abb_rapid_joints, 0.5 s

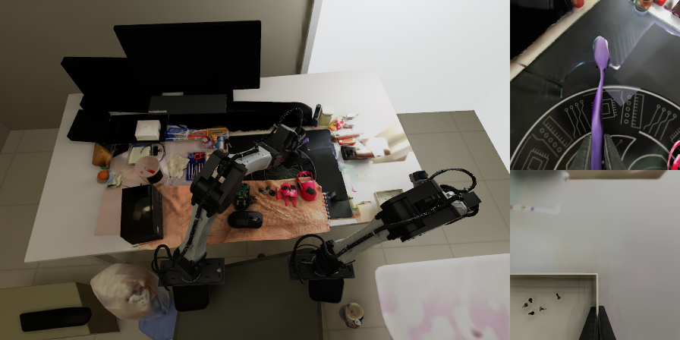R joints -72 113 71 -39 -37 -74, 211 -542 45, 61 6 -79, 8 -100 -1, 2. L joints -40 124 83 -8 4 5, 414 -151 49, 45 -47 -76, -72 -69 0, 11. Camera -148 12 968, 48 -2 -88, -4 -100 0
T_ROB_R: MoveAbsJ [-72.1,113.4,71.2,-38.7,-36.9,-73.8], vmax, fine, tool0;
T_ROB_R: g_MoveTo 1.8;
T_ROB_L: MoveAbsJ [-39.7,123.9,82.7,-7.9,4.2,5.0], vmax, fine, tool0;
T_ROB_L: g_MoveTo 11.2;

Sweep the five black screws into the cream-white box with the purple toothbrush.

T_ROB_R: MoveAbsJ [-71.9,117.1,69.1,-31.5,-36.0,-71.8], vmax, fine, tool0;
T_ROB_R: g_MoveTo 0.2;
T_ROB_L: MoveAbsJ [-39.0,125.9,82.2,-7.4,4.5,5.6], vmax, fine, tool0;
T_ROB_L: g_MoveTo 32.1;
